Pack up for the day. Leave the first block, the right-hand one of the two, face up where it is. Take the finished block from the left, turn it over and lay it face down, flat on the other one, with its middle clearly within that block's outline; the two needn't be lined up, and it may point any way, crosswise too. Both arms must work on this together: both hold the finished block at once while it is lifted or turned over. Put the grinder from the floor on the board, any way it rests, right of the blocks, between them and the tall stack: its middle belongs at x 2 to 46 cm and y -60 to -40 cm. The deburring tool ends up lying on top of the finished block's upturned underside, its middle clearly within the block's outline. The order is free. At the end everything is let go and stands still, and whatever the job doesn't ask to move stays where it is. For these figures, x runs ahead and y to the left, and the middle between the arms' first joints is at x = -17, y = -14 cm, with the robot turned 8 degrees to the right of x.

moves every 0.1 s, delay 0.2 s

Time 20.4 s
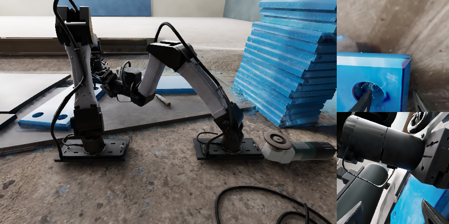C533 R419579435408488538506590543080 L411603461490598516599512489058

L501504500500500500490
L500507499
L500506499
L500508498
L500510498
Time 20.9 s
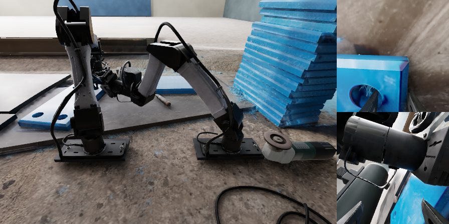C533 R419579435408488538506590543080 L411603461491598517599511489040

L500510497
L500510496
L500509496
L500508496
L500508496498500500460
L500508496498500500460
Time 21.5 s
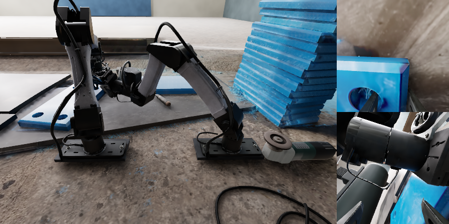C533 R419579435408488538506590543080 L411604462490598518599512489040

L499506495498499500465
L499505495497499500465
L499506495498499500465
L499505496
L499506495
L499506495
L499506495
L499506495
L499506495
L499506495
L499505495
L500499495
L500491495500499499490
L500486495502499499490
L499480496505499499490
L499472495507499499490
L499465495509499499490
L498458498512499500490
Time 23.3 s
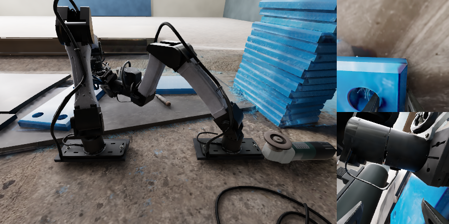C533 R419579435408488538506590543080 L412604461492598519599511488036

L496451501514498500490
L493447504515497500490
L491442508517496501490
L490443511517495501490
L488444513517495502490
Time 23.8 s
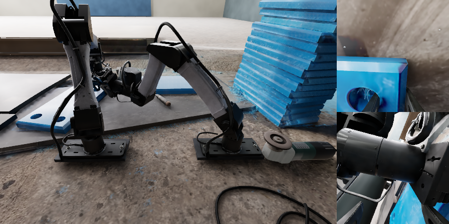C533 R419579435408488538506590543080 L415604457495598519598508484035

L487446514516494502490
L487447514516494502490
L487447514516494502490
L487447514516494502490
L488450514515495502490
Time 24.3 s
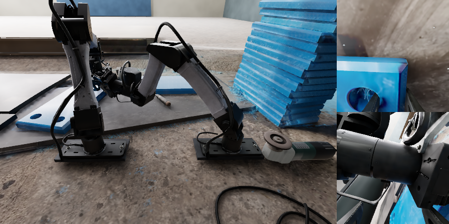C533 R419579434408488538506590543080 L415602456496598520598507484035

L490458512512496503490
L495468511509497503490
L497476510507498503490
L497481509505499504490
L497486508504500504490
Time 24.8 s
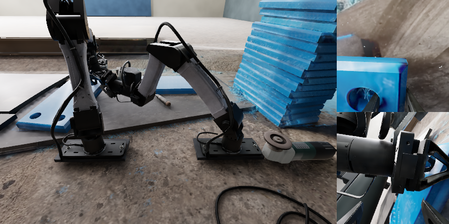C533 R419579434408488538506590543080 L413594457497596529599506489035

L497489507503501504490
L497492504502502504490
L497494503501502504490
L497495503501503503490
L497496502501503503490
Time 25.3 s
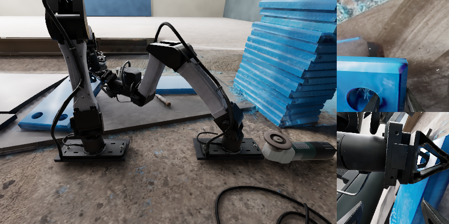C533 R419579434408488538506590543080 L413591459496595532600507493035

L497497502500503503490
L497498501500503503490
L497498501500503503490
L498499501500503503490
L498499501500503503490
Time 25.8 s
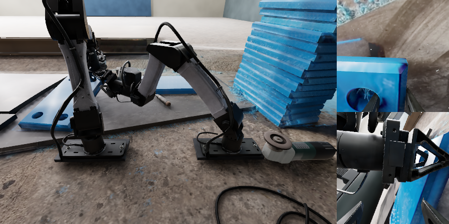C533 R419579434408488538506590543080 L412590459495594532600507494035

L497494500502502502490
L497490499503502502490
L498482498506502502490
L498478496508502501490
L497475493510502501490
L496476489510501501490
L494481484509500501490
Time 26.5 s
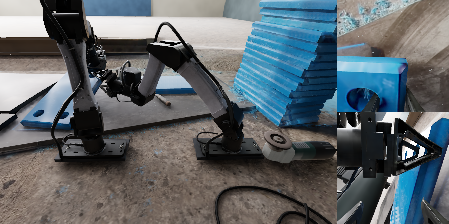C533 R419579434408488538506590543080 L414583460497592540599507492035

L493486482507500501490
L493490482506500501490
L493491483506500501490
R493499500501500500500 L494494485506500501490
R485498500502500499500 L494497487505500501490
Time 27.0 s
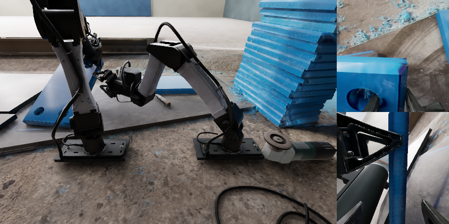C533 R419579434408488538506590543080 L413569457498584554600506493035

R477497502503500499500 L495504491
R474495500504500499500 L496510494
R477495497504500499500 L497514496
R480496497504500499500 L497515497
R483496499 L497515497
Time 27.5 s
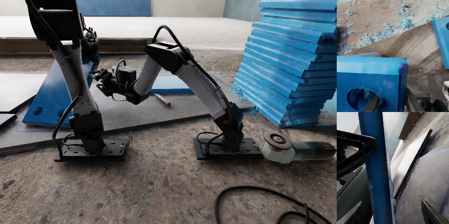C533 R413578437408489539508590544080 L412563454498580560600507495035

R485497500 L497515497
R488498499 L497515497
R490498498 L498515497
R490498497501499500494 L499514497497501500490
R489498497501499500494 L499513497496501499490
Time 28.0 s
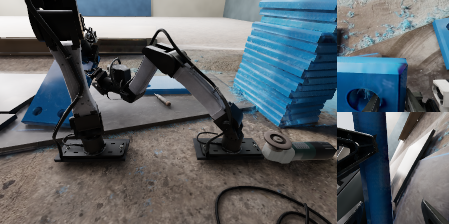C533 R408578439409489539509589545080 L412563454497579562600508495035

R488498497 L499512496496501499490
R490499496 L499510497497500499490
R493499495 L499510497496500500490
R495499494 L500509498497500500490
R495500494501499500460 L499506499
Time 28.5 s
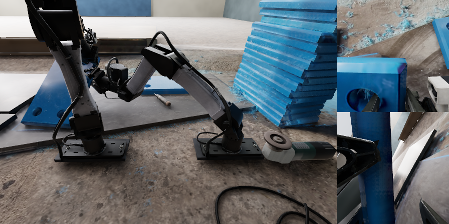C533 R405577440409489539509589545074 L412564453498579562600507494035

R495499494501499500460 L499505500
R496500495501499500460 L499505500
R500507500500500498464 L499504500
R501507502500500498470 L499503500
R501507502500500498470 L499503500
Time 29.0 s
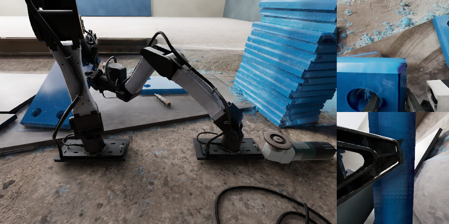C533 R403575438408487538507588547030 L412565453498579561600507493035

R501507502500500498470 L499503500
R501506502 L499503500
R501506501 L499503500
R501506500 L499503500
R500505500 L499503500
R500505500 L499503500
R500504499 L499503500
R500504499 L500503500
R500504499 L500503500
R500504499 L499503500
R500504500 L499503500
R500504500 L500503500
R500504500 L500503500
R500503500 L499503500
R500503500 L499503500
R500503500 L500502500
R500498497502500500490 L499496497501500500490
R500493495505500499490 L499490494504500499490
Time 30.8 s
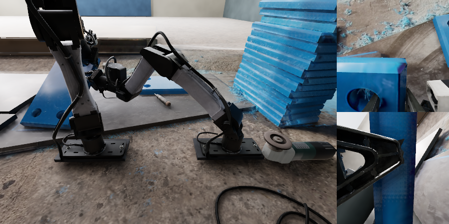C533 R403575438408487538507588547030 L412566453498580561600507493035

R500486492509500499490 L498480489508500498490
R500479489512501498490 L498471484512500497490
R500470483518501497490 L498459476516501496490
R501464480522501497490 L499451472519501495490
R501459476525502496490 L500445467523502495490
R501458472528502496490 L501442463526502494490
R502461471527502496490 L502446462526503494490
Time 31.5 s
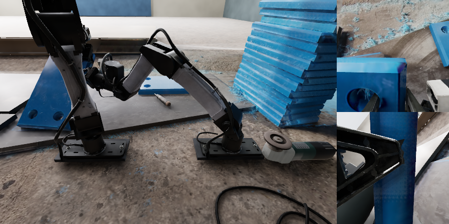C533 R401569432408484535507582557030 L409558445499571570600506495035

R503467472525502496490 L503453463524504494490
R504474476522503496490 L505461468521505494490
R510466485520505494490 L510454478518506492490
R515457494518506492490 L515445487517508491490
R522443503517508491490 L521431496517509489490
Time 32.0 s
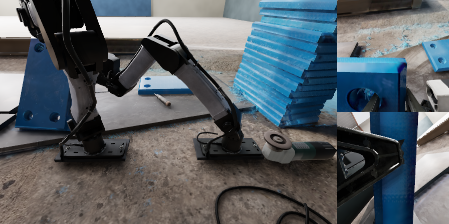C533 R399557419406478528508563577030 L406542430499551586600505498035

R527427509519509493490 L525414502519510487490
R526433511518509498490 L524421505518510489490
R529424515518511500490 L528414508520512491490
R524436513514510504490 L524426507518512495490
R528421513515511503490 L528412507520513494490
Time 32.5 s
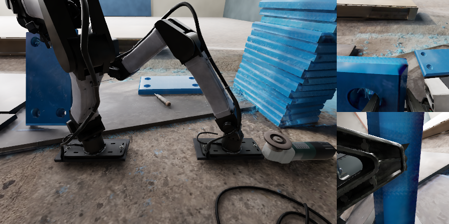C533 R402548417404493526519552583030 L408532426504546589600493498035

R524429511513510506490 L525419506519512496490
R521432509511509508490 L523425505519511498490
R528424513512511507490 L531416508521513498490
R527427513509510508490 L530420507520512499490
R524429509508510510490 L527423505520511501490
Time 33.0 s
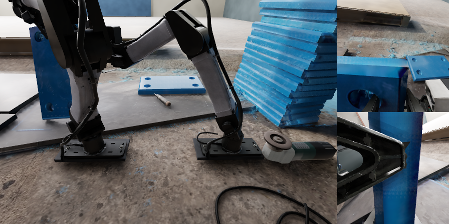C533 R406542420404499528525542587030 L411524427512542590599484495036

R519435506507509512490 L523430501519510503490
R527424509508511509490 L531417504521512500490
R527425508508510509490 L530418503520512500490
R525425507508510511490 L528420501520511501490
R519431503508508513490 L524425498520509504490
